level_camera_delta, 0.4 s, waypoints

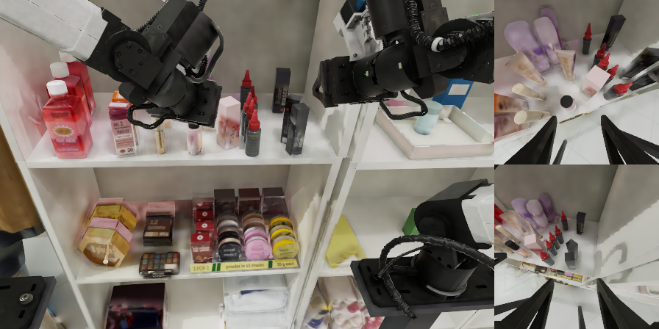R 159 242 537, -25 56 79, 95 0 31, 61. L -73 303 550, 18 64 74, 97 0 -24, 61. Camera 420, 3 61 79, 100 -5 0

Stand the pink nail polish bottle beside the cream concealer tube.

R500500500500500500499 L521478515503542499501
